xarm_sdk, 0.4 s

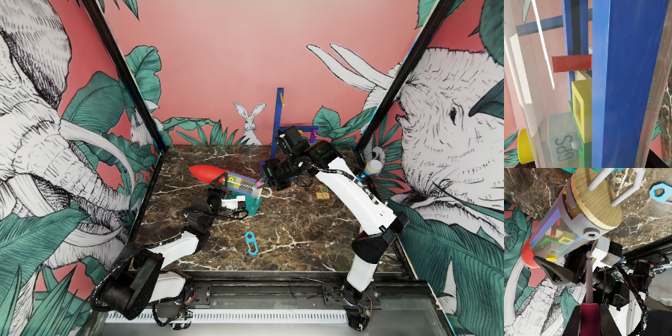R 283 26 314, 7 66 -75, -83 -38 -41, 15. L 357 163 227, 95 -31 6, 11 15 -98, 71. Camera -106 52 886, 62 0 -78, 0 -100 0
right.set_servo_cartesian([283.2, 26.2, 313.8, -151.2, 31.4, -49.2])
right.set_gripper_position(137)
left.set_servo_cartesian([357.4, 162.9, 226.8, -86.4, 10.1, -107.8])
left.set_gripper_position(644)

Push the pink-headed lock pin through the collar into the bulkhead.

right.set_servo_cartesian([287.3, 24.6, 302.0, -150.8, 32.0, -48.5])
right.set_gripper_position(0)
left.set_servo_cartesian([357.3, 162.7, 226.8, -86.4, 10.1, -107.8])
left.set_gripper_position(272)
